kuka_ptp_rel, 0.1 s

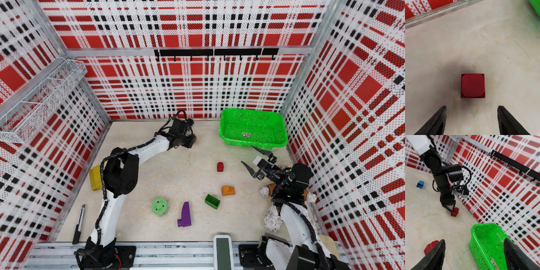R joints -19 61 23 38 -64 -34, 306 -253 242, 71 70 0, 59 -60 55, 68. L joints -28 135 107 -19 0 0, 543 11 54, 59 -32 -74, -47 -88 0, 58. Camera -52 -69 805, 64 0 -77, -1 -100 -1

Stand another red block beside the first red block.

R: GRIP(68.4)
L: PTP_REL {A1 0.01, A2 0.10, A3 0.06, A4 0.00, A5 0.03, A6 0.01}
L: GRIP(57.7)
